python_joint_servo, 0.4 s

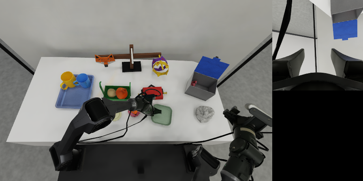R joints -49 31 -29 7 32 -7, 169 -443 330, 68 -55 -48, 65 76 5, 61. L joints -57 133 -83 -11 25 -36, 255 -106 46, 9 -34 -94, 19 93 -32, 3. Camera -4 5 859, 46 -1 -89, 2 -100 2
right.servo_j([-0.863, 0.541, -0.506, 0.117, 0.557, -0.125])
right.gripper.move(0.061)
left.servo_j([-0.992, 2.328, -1.456, -0.189, 0.442, -0.620])
left.gripper.move(0.003)

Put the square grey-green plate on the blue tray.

left.servo_j([-0.993, 2.310, -1.456, -0.182, 0.455, -0.627])
left.gripper.move(0.000)
